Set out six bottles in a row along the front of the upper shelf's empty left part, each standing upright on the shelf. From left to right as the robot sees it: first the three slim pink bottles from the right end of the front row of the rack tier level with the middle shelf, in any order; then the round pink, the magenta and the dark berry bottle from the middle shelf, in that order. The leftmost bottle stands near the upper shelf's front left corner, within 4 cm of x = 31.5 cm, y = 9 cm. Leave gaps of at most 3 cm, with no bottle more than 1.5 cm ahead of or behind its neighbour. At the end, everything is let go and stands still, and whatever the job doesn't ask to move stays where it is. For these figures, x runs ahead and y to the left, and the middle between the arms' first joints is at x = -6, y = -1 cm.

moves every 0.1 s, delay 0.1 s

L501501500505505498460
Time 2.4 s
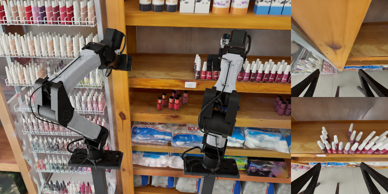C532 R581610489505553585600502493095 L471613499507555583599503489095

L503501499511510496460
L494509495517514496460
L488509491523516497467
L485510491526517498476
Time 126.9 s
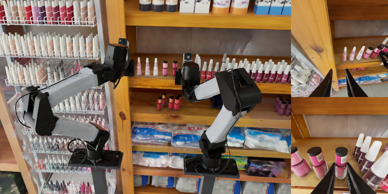C532 R548627516504506600600500496029 L482611497518526595598500481032

R500500500500500500509
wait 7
R500503490498500499500
R501507480496501499500
R501506466495502498500
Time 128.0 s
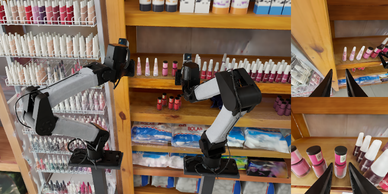C532 R548628515505507600600499495039 L482611497518526595598500481032

R500501458495502498500
R500488460496501498500
R502480465496502498500
R501475475498501499500
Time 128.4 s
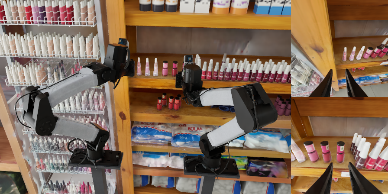C532 R547624503504506600600499496039 L482611497518526595598500481032

R498467483501499501500
R498475491
R499486495
R499495497
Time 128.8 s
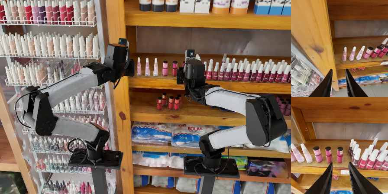C532 R547616498504505600600499497039 L482611497518526595598500481032

R499496498
R498493498
R498492498
R499492499
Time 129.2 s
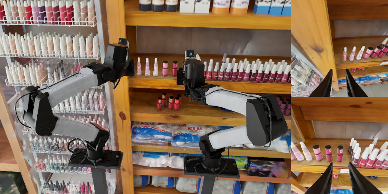C532 R547617498503507600600498497039 L482611497518526595598500481032

R500493499
R500496499
R500498500
hold
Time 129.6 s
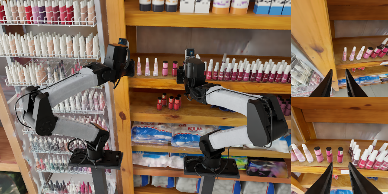C532 R547615497503506600600499497039 L482611497518526595598500481032

hold
hold
hold
hold
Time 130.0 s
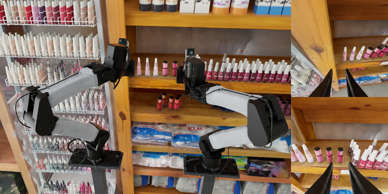C532 R547615497503506600600499497039 L482611497518526595598500481032

hold
hold
hold
hold
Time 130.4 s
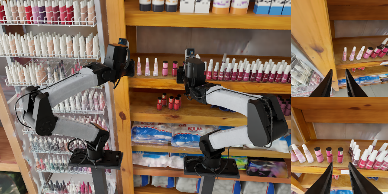C532 R547615497503506600600499497039 L482611497518526595598500481032

hold
hold
hold
hold
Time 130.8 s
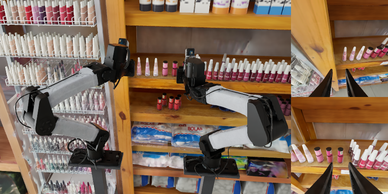C532 R547615497503506600600499497039 L482611497518526595598500481032

hold
hold
hold
hold
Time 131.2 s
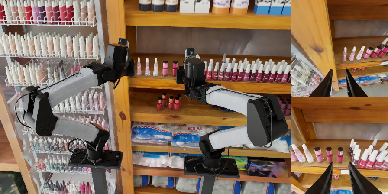C532 R547615497503506600600499497039 L482611497518526595598500481032

done
